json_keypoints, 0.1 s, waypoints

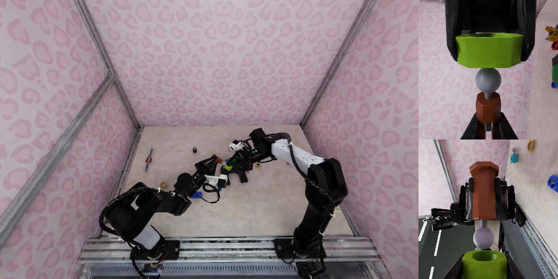R 272 -19 230, -33 93 -19, -2 -20 -98, 38. L 314 45 217, 76 -64 14, 0 -21 -98, 20. Camera -133 67 872, 66 0 -75, -1 -100 -1
{"right": {"points": [311.2, -130.2, 252.0, 272.1, -13.3, 257.8, 271.2, -24.9, 201.5]}, "left": {"points": [223.4, 121.6, 200.4, 314.5, 41.0, 197.0, 314.4, 49.3, 236.5]}}

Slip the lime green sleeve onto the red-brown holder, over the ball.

{"right": {"points": [321.4, -119.3, 250.3, 281.9, -6.3, 237.7, 281.5, -10.4, 218.1]}, "left": {"points": [223.6, 121.6, 201.3, 315.0, 43.4, 207.0, 315.1, 47.5, 226.6]}}
